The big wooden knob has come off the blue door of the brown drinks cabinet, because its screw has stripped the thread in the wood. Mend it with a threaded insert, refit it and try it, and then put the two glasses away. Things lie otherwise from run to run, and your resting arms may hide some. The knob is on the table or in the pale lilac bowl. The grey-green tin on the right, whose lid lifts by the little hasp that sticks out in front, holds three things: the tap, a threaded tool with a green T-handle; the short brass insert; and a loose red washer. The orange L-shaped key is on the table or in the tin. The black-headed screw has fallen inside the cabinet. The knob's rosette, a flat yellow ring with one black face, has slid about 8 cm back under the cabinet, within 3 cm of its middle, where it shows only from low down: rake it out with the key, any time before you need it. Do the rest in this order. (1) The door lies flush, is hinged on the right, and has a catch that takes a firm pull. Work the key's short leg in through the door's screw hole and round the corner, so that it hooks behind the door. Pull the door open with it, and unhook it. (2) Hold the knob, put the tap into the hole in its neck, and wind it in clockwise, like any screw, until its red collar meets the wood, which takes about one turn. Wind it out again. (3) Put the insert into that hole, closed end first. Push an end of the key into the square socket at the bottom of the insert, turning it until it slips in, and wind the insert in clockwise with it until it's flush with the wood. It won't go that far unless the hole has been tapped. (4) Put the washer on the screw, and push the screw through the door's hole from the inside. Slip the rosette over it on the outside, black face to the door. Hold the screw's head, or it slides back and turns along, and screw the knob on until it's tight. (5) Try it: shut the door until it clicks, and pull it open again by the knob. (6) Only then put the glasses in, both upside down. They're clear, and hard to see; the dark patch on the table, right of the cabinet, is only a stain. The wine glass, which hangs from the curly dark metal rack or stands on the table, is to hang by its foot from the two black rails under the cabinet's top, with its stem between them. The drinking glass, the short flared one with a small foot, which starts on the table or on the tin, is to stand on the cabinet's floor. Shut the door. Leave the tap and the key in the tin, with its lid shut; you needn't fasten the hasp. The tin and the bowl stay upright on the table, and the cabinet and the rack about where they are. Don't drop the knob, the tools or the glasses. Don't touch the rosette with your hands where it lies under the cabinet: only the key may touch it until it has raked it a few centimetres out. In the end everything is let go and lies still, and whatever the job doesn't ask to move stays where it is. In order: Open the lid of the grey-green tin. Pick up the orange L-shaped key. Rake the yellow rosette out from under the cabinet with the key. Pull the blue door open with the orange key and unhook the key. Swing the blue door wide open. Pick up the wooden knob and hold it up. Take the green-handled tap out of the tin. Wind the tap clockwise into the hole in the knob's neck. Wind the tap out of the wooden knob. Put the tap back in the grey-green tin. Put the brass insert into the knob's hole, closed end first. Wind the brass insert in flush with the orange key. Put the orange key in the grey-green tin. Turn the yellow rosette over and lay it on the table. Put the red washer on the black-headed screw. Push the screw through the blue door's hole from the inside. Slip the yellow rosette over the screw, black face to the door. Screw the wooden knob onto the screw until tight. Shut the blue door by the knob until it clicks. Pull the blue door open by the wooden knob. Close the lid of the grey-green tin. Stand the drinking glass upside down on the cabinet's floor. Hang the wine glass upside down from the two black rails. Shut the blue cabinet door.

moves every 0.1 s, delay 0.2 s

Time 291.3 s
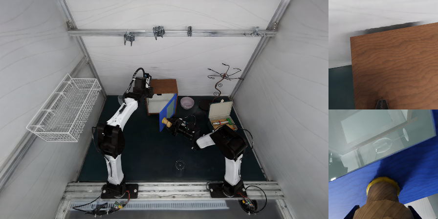C550 R505686378414505551483591463054 L474655426519553583597501477000

R543501474511457500490 L518460450508535499540
R543501483512460501490 L513470435508537499540
R532500493514472501490 L515479426508537498540
R524499502515483502490 L517486429509536497527
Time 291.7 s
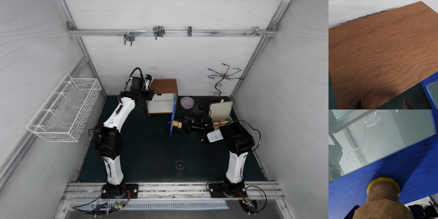C550 R522685374402503518495590457054 L478656416539559571588499452057

R511500501515491502490 L520470441518535493512
R504499500515495502490 L521456447525533490500
R500499499515498501490 L522451451529532488500
R500499500515498501490 L523455452530532487500
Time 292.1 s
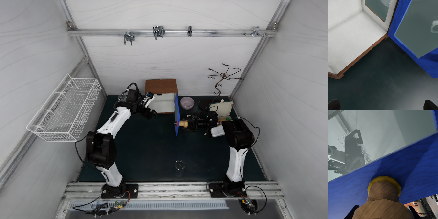C550 R529685375400501501501590456054 L481674389558570541568486428094

R500500500515498501536 L524462455530531486500
R500500501515498501536 L524467457530530485500
R500496500517500502530 L524470459530529484500
R496493503522506502500 L524471462531528483500
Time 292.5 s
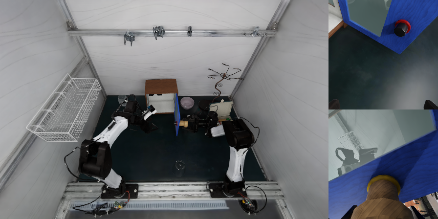C550 R530685374400501498502588453074 L485681368574564522544479412094

R507494506523513502500 L526475464531528481500
R519497509522520501500 L527479464531527480500
R532503514522525500500 L528485467530526479500
R537507518521528498500 L529489469529524478500
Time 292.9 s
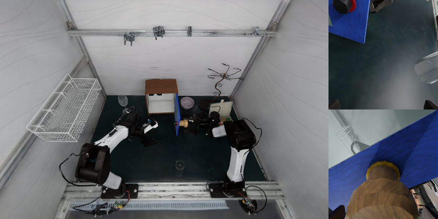C550 R533683371400500496502588453089 L489689349583555502519475405094

R539507520534529492500 L532488473530523476500
R540506521546529486500 L534489475530522474500
R540497525558528476500 L537489478529521473500
R540494529563527468500 L541489480528520472500
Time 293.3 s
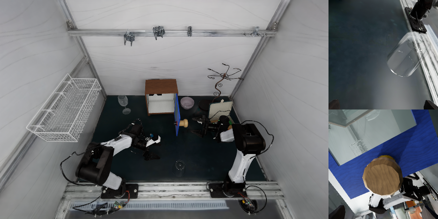C550 R546683371401501517494590458089 L495699330588544483494476403094

R540493530565525458460 L539483489525516475500
R544491530568524449460 L535478496522512478500
R550488533572522438460 L528468512521507480500
R555484536577520427460 L522464519520503482500
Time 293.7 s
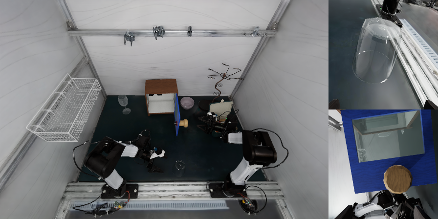C550 R555678374406505535502599489060 L502708314588534467472479406094

R560485540578515416460 L517464522519501484500
R565488542578510405479 L515465520518501485500
R568488544578504395500 L514466518517502486500
R571487546578498385500 L513467517517502486500
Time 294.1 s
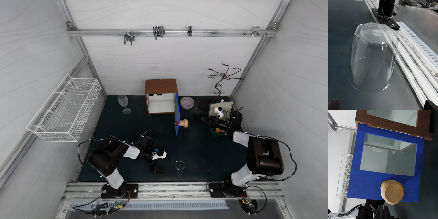C550 R562674379414513549524596517001 L505708314589531465469483406094

R572486547577490376500 L513469516517502487500
R574484549576482367500 L511473516516501489500
R576484551574473359500 L508481512512501492500
R579485554571465351500 L505490508508500495500
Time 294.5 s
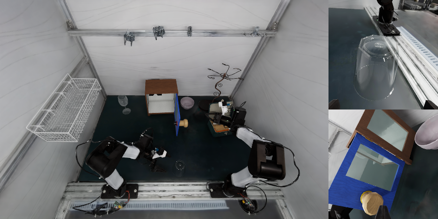C550 R569671385423524559553576537000 L507704315590527466467491406094

R581487557567456345500 L502496505504500497500
R582491561563447339500 L501499502
R580498568557440336500
R578506574550434333500 L500502500
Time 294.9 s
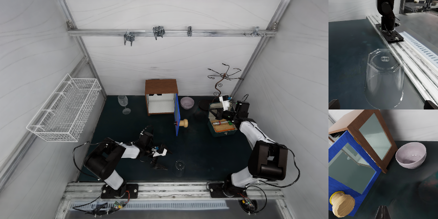C550 R575666391434536566575540553000 L509700318591524468466501406094

R569511576544436342500 L499503500
R559513576540437351500 L499503499
R552513568534441363500 L499503499
R545515559528446376500 L499503499
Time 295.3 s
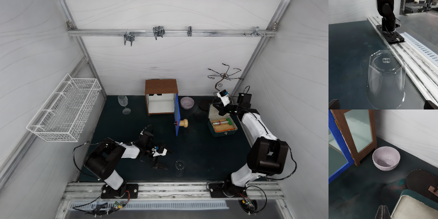C550 R582663399448550569578494563000 L509699318592524468466502406094

R537516550522451390500 L499503499
R532518542517457403500 L499503499
R528519534512463418500 L499503499
R523520525507469432500 L499503499
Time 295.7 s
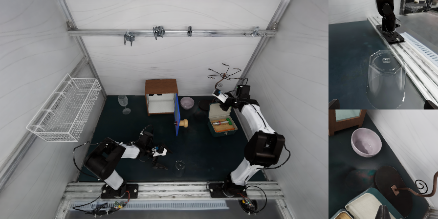C550 R588661407464562570552451570000 L509699318592524468466502406094

R517522518503476447500 L499503499
R511524510500482461500 L499502499
R507524507499486471500
R505521509500488476500
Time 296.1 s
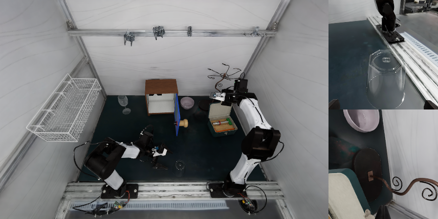C550 R593661413479569570512431572000 L509699318592524468466502406094

R503520510500489479500
R503519510500490480500
R503516509500491481500
R504509507501492484500
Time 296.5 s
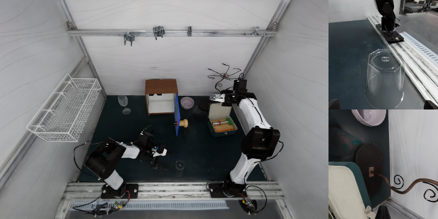C550 R594663413482571568504432573000 L509700318592524468466501406094

R505500505503492486500
R505496503504493490500
R503497501503494492500
R501499500502495495500
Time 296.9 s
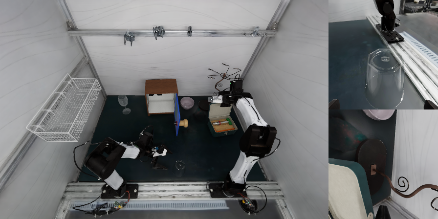C550 R594667414487574566496433574000 L509700318591524468466501406094

R500499499501496497500
R499500499500497498500
hold
hold
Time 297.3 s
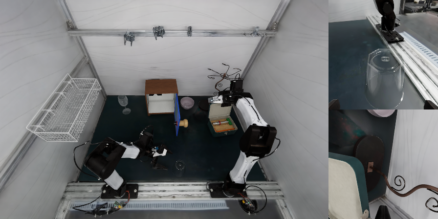C550 R594666415488573567489432572000 L509700318591524468466501406094

hold
hold
R498509511502501501506 L510502503504498497500
R497517524504502501500 L520503505508496493500
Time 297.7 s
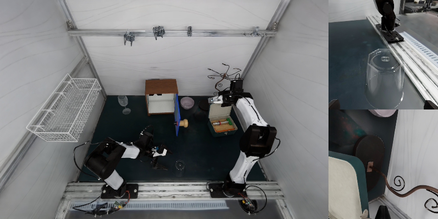C550 R594666415488573567487432572000 L509700318591524468466501406094

R498526525503501501500 L531506501507495493500
R499535520500501500500 L538504501506495494500
R502531489494501500500 L541498501505496494500
R503523463490500500500 L540496500503496495500
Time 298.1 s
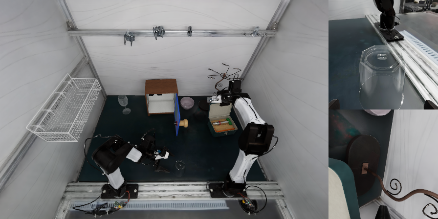C550 R594670420488571569487430570000 L513705315592523467467500406094

R505511447489500500500 L531496498502498497500
R507501437487500500500 L523496497502500497500
R509510435485500499500 L514494501503499497500
R511518437484500499500 L509495504503498497500
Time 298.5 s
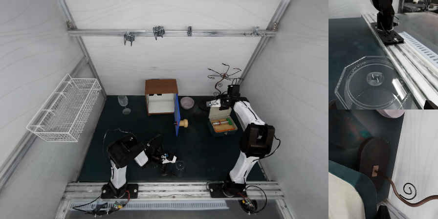C550 R594674413488574566486432572000 L523708310591523465465498406094

R511527438484500499500 L507495506503498497500
R512529440485501499500 L506495506503498497500
R512530447487501498500 L506496506503498498495
R512527454490501497500 L506496505503499498495
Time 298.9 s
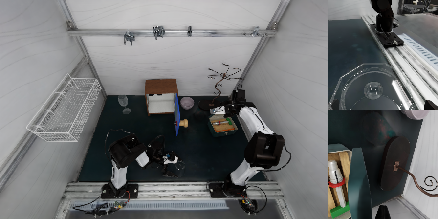C550 R597677396489581558486441580000 L524707309591522465465497406094

R511529462492500497500 L505496505503499498491
R510533467492501497500 L504497503503499498491
R508538475494500498500 L502499502502499499491
R507541482496500498500 L501500500501500500491
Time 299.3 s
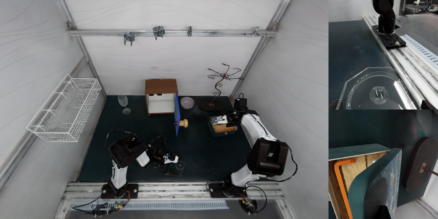C550 R599686382490587549485450586000 L525706310592522467466500406085

R506534488 L500500500500500500491
R505524494500501499500 L500500500500500500491
R504514498 L497488500497499503491
R504510498500501499500 L495475501495499505491
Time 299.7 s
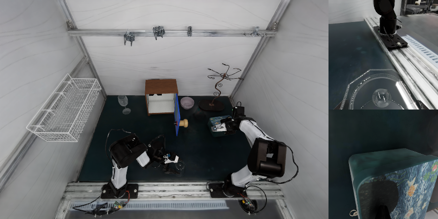C550 R600699375490590543484456588000 L526706311592521467466501406072

R504510495 L493462506496495505495
R503510493497501500500 L493454512498493503495
R503510492496502500500 L482469530497484504495
R503510491496502500500 L472485547495477505506
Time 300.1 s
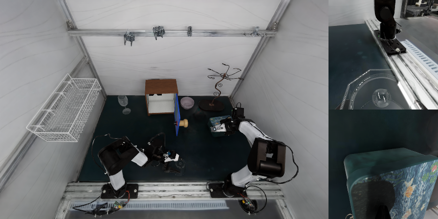C550 R600700377491588546483453587000 L525698311592522469468500405070

R503510491496502500500 L463499560494470506500
R503510491496501500500 L460504562494468506500
R504492479495501500500 L460502566496466505500
R505474467494501501500 L462498573499463503500
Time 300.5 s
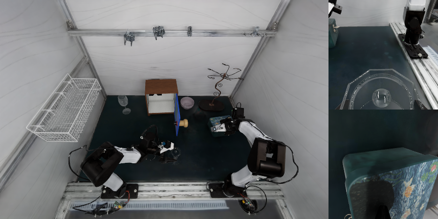C550 R600700377491588547483452586000 L517692327597525492492498400070

R504467469495501500500 L460495576501460502500
R502463481 L459492578503457501500
R499473494 L460489581505454500500
R500484498 L462488583507451500500
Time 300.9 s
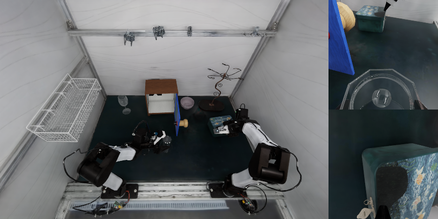C550 R602695369492590542486457589000 L505694349591531528531495405070

R499490499 L465484586509449498500
R500489502 L466481588511446496500
R500488504504499500500 L475481586512447496500
R500488504504499500500 L484483580512450495500
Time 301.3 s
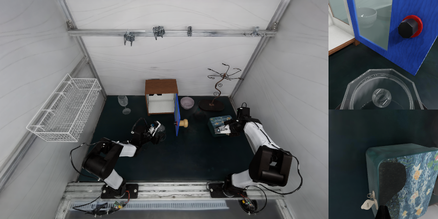C550 R602693368491591540485459590000 L495697372567534565570499429070

R500488504504500500500 L501484572511461495500
R499489504503500500500 L513487564510471494500
R499493503 L509485553508480495500
R498498501 L501484543507487495500
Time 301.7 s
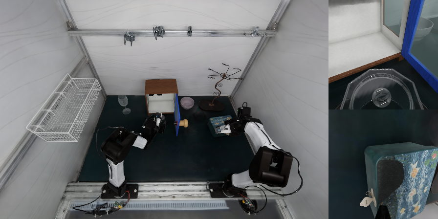C550 R602691368492591542485457589000 L496698395536530589592503462070

R498501500 L495484529505491496500
R498501499 L496487520504494497500
R498501500 L495491512503496498500
R498501500 L494494508502497499500
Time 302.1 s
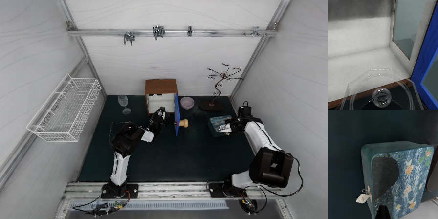C550 R602690369492590543485456589000 L501696407527524593596502472070

L494494506502497499500
L494493506502497499500
L494493506502497498500
L494493506502498498500
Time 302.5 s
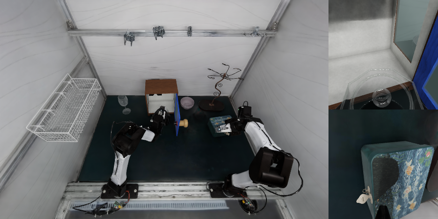C550 R602690369492590543485456589000 L501696408526523594596502473070

L495493505502498499500
L497494504
L499496502
L501497501
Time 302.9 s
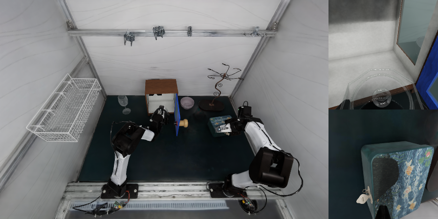C550 R602690369492590543485456589000 L499695410524523594597501475070

hold
hold
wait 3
L505501514500501500500
L509503528499502502500
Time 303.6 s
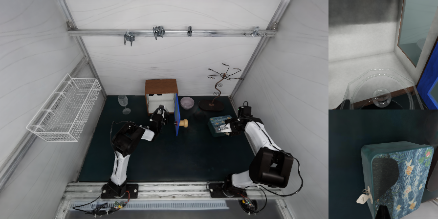C550 R602690369492590543485456589000 L499695410524522595597501475070

L511505538498502502500
L509510538496502503500
L509514535495502504500
L510517533494503504500
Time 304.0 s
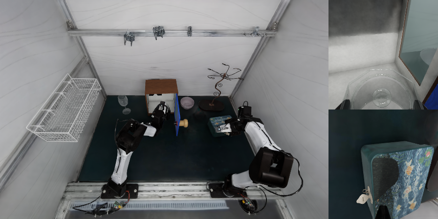C550 R602690369492590543485456589000 L502692420523518596597500477070

L510517533494503504500
L509516533494503504500
L507515529495502504500
L506515525495502504500
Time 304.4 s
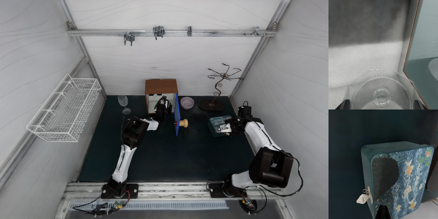C550 R602690369492590543485456589000 L505693433523518596597499477070

L505518517495502504500
L505520512495503503500
L503520505496503503500
L502517502497503502500
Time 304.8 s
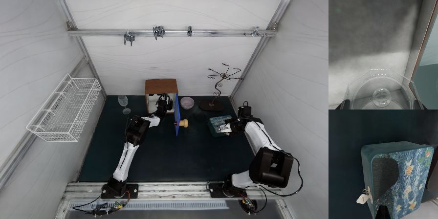C550 R602690369492590543485456589000 L506694442522518596597499478070

L502515500498502502500
L502512499498502502500
L502508499499502502500
L502504500
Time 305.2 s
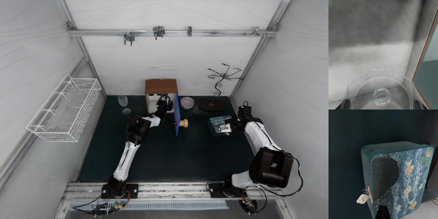C550 R602690369492590543485456589000 L507699443522521595597500477070

L502504500
L502504500
L502504499
L502504499
L502504499
L501504499
L501503500
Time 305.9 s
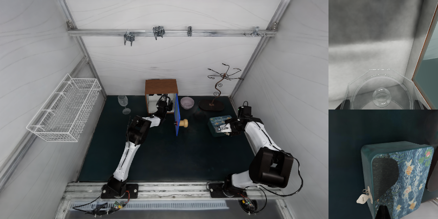C550 R602690369492590543485456589000 L507699443523521595597501477070

L500503500
L500503500
L500503499
L500503499
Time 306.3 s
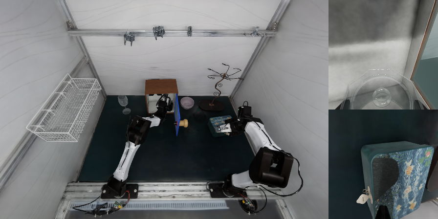C550 R602690369492590543485456589000 L507699443524521595597501475070

L499503500
L500503499499500500518
L500503499499500500518
L499496497500499500511
L499491495501499499500
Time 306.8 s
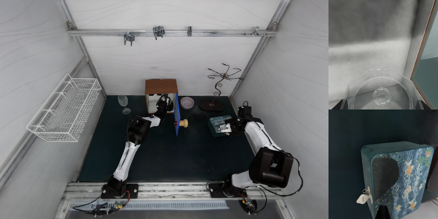C550 R602690369492590543485456589000 L507699443524521595597501475082

L496488483
L493486471
L490479462502498498500
L491461463505498496500
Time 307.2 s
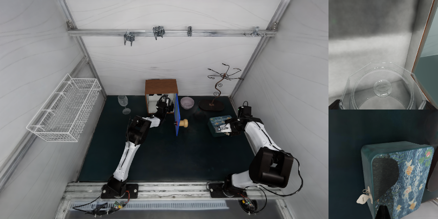C550 R602690369492590543485456589000 L506703441524523594597502475087

L492449458508498494500
L491449453508498494500
L487455447507497495500
L485460445506497495500
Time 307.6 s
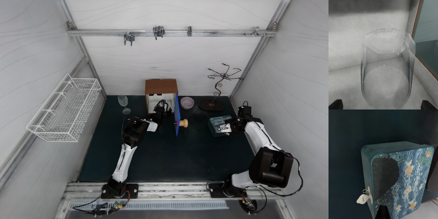C550 R602690369492590543485456589000 L502702428524526594597502475087

L479462447506495496500
L473462449506493497500
L457462465508488497507
L443463479508484496507
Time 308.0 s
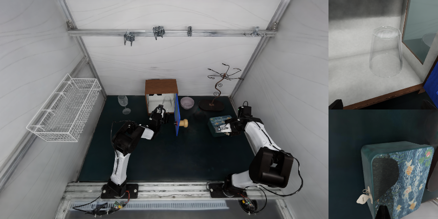C550 R602690369492590543485456589000 L496696410523525594597502476087

L433468492508483496500
L426474497506483497500
L424477497505484497500
L428480494504486498500
